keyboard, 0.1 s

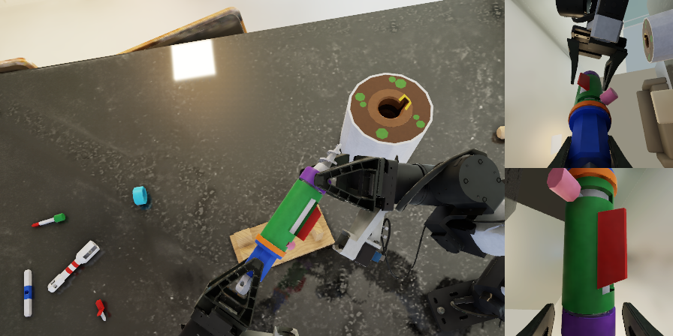R 39 536 206, -96 -29 -2, 27 -85 -45, 62. L -45 567 98, 60 -21 77, -9 94 32, 30. Camera 844, -8 92 38, 100 8 0

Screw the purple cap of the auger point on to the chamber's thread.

L> k6 e2 l8 x30
